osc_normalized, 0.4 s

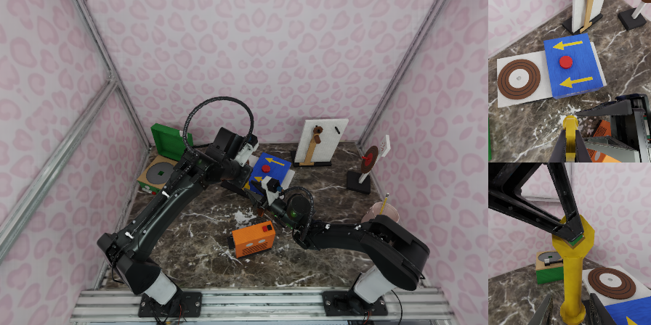R 312 39 241, 63 77 11, 77 -63 0, 36. L 323 57 312, 50 -42 -76, -64 -77 1, 8. Camera -111 64 887, 64 -1 -77, -1 -100 0

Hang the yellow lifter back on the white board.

[0.043, 0.053, 0.004, 0.000, 0.000, 0.000, 0.24, 0.000, 0.000, 0.000, 0.000, 0.000, 0.000, 1.00]
